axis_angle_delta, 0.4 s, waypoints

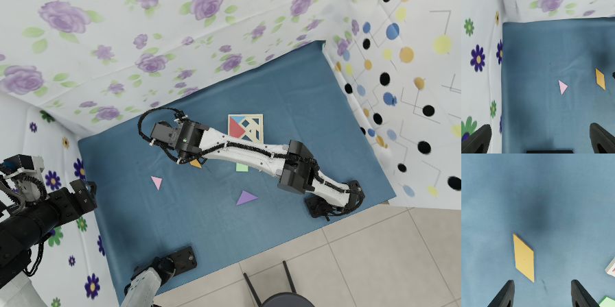R 333 80 83, 20 4 -98, 8 -100 -2, 54. L 272 356 312, 44 -1 -90, 0 -100 2, 94. Camera 141 25 807, 18 -7 -98, -36 -93 0

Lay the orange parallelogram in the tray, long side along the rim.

right position: -0.8 1.8 -3.6; rotation: -0.52 0.86 0.02 4.0
